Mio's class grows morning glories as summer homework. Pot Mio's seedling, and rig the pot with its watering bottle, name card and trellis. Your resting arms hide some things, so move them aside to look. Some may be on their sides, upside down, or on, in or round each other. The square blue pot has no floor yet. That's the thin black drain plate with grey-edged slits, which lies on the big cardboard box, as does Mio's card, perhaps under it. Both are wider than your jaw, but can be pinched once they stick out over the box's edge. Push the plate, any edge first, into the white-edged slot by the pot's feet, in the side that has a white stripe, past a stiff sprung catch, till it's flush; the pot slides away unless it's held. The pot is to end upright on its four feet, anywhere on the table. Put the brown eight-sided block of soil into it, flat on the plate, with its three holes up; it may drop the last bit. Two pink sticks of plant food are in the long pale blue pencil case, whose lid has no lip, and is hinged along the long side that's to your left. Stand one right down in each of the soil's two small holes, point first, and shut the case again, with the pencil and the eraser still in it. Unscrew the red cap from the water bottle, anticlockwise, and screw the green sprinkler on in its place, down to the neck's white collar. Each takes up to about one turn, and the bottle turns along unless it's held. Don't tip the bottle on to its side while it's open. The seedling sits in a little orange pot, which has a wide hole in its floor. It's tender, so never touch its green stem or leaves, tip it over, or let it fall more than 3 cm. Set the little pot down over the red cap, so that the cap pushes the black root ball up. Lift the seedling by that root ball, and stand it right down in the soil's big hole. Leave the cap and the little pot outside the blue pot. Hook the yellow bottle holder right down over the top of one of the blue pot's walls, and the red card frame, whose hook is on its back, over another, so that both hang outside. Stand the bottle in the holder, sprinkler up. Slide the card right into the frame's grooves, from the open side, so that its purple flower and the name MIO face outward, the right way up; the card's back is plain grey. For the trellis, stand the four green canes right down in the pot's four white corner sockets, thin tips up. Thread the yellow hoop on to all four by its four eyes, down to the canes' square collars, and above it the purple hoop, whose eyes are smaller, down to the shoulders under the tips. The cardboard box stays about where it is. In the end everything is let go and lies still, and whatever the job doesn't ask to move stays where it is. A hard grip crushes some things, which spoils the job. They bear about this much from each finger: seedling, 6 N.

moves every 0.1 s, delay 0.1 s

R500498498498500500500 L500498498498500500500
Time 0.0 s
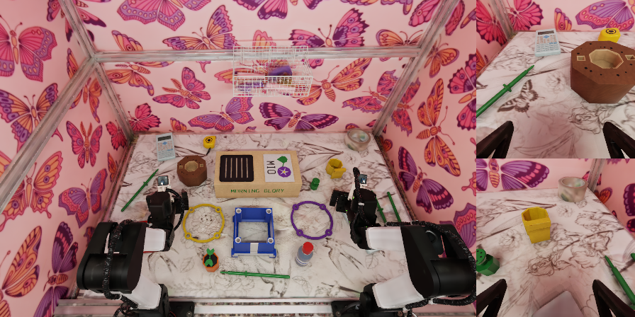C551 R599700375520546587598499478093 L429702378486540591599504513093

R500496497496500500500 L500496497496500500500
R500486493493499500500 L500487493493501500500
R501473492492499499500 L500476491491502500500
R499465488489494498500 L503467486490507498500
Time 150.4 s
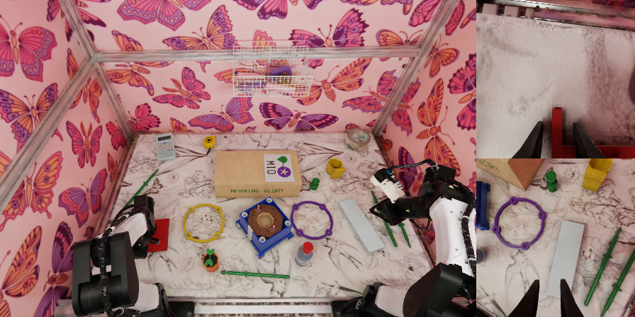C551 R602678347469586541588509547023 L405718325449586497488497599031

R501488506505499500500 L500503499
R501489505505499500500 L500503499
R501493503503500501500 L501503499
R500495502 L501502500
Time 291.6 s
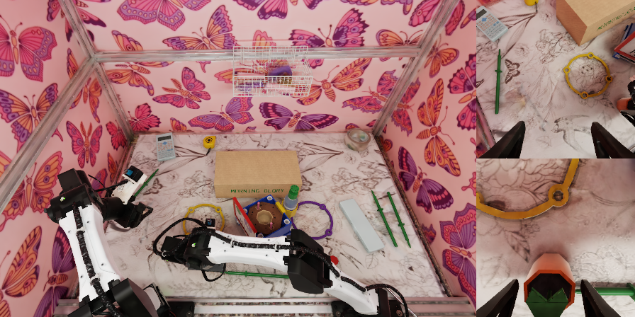C551 R476709320501597525600500494067 L423667346536577554585498447069

R500502499
R500502499
R500502499
R500502499
R500502499500500500478
R500502499500500500478
R500502499500500500488
R500502500
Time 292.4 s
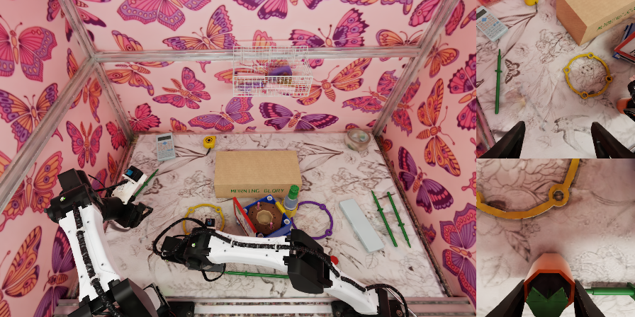C551 R476709320501597525600501494049 L423667346536577554585498447069

R500502500
R500502500
R503496499500500499500
R505490499500500497500
R511480499500502498500
R516471499500504498500
R529467499500509500500
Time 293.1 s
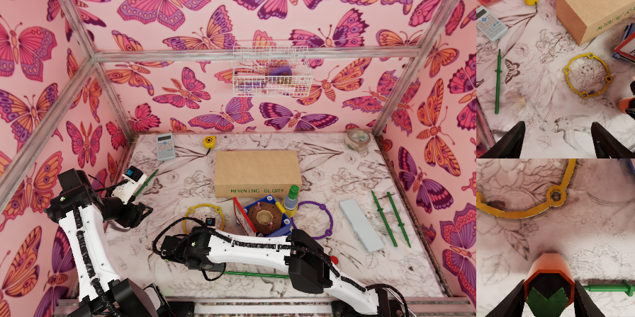C551 R476707319502597525600500494049 L423667346536577554585498447069

R539461499500513502500
R551462499500517503500
R554466501500520503500
R556478501500522502500
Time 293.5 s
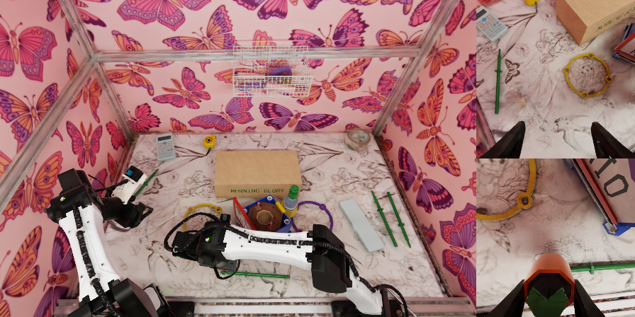C551 R487698318504597524599499486049 L423667346536577554585498447069

R556487501500522502500
R557495500500523501500
R556498500501523502500
R555501501501523502500
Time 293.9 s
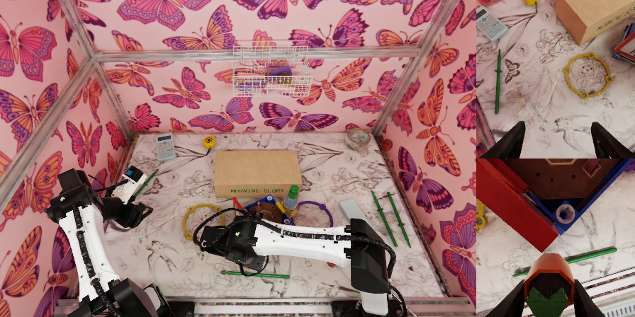C551 R509693316509597522593499464049 L423667346536577554585498447069

R556503500501523502500
R556505500501523502500
R557506499501523501500
R557506499501522500500
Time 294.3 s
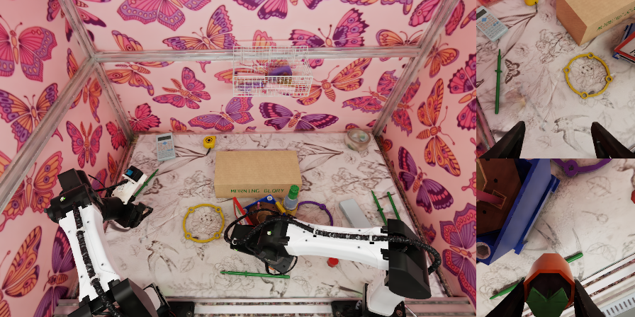C551 R528694315513597520583500445049 L423667346536577554585498447069

R558506499500522499500
R559507498500522499500
R561507497500522498500
R559507496500521498500
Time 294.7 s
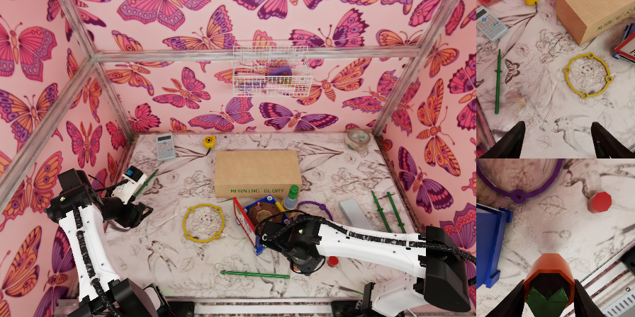C551 R547695314516597518569502428049 L423667346536577554585498447069

R556507496499520497500
R544505497499515497500
R533504497498510496500
R520503496498505496500
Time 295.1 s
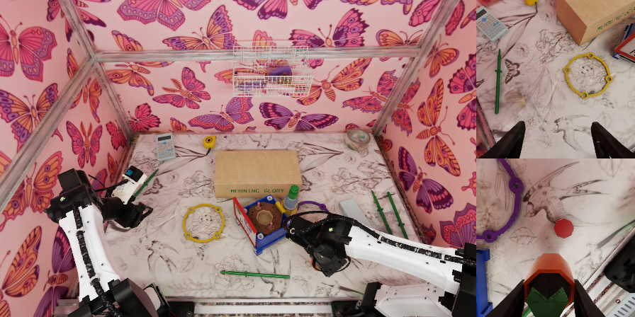C551 R562697313517597516553504416049 L423667346536577554585498447069

R513503496498503496500
R510502496498501495500
R508502496498501496500
R508502496498501496500
